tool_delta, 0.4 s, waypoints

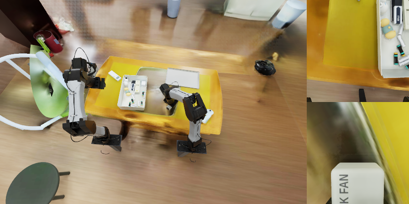R 173 972 519, 26 95 17, 76 -10 -64, 42. L -347 692 504, 5 90 44, 100 -2 -7, 92. Camera 1433, 2 88 48, 100 -2 0

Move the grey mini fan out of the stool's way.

R559517455506503511495 L500500500
